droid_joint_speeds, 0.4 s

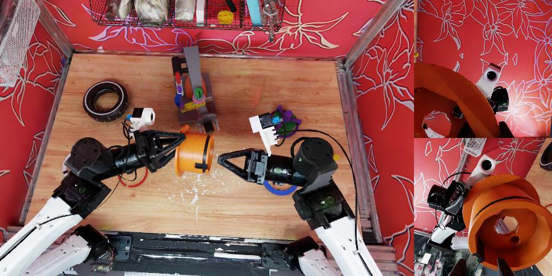R joints 23 55 49 -4 -59 57, 199 -65 337, 15 98 -9, 40 -14 -90, 29. L joints -33 58 45 16 35 -97, 234 33 350, 37 -93 3, 7 6 100, 23. Camera 24 -38 890, 38 2 -93, 5 -100 -1

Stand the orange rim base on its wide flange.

[0.00, 0.00, 0.01, -0.02, 0.00, -0.02, 0.69, -0.01, 0.01, 0.01, -0.02, -0.01, 0.01, 1.00]
